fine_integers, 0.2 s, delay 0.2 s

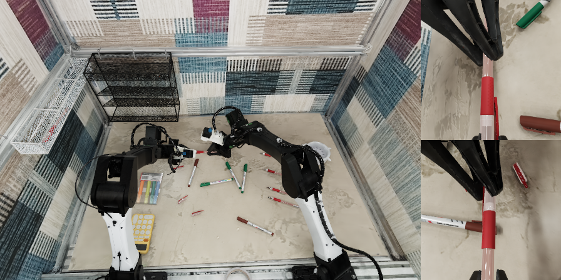R 469 48 81, 6 74 -67, 100 -10 -1, 12. L 472 136 81, 34 -79 -52, -77 9 -64, 13. Camera -113 56 880, 63 -1 -78, -3 -100 -1
46910,4836,8091,-18193,-16389,-8019,1248,47170,13570,8088,14043,-21947,14512,1340

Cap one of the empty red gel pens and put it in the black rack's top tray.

46879,4810,8058,-18109,-16459,-7979,3166,47267,13748,8088,14208,-21916,14495,0
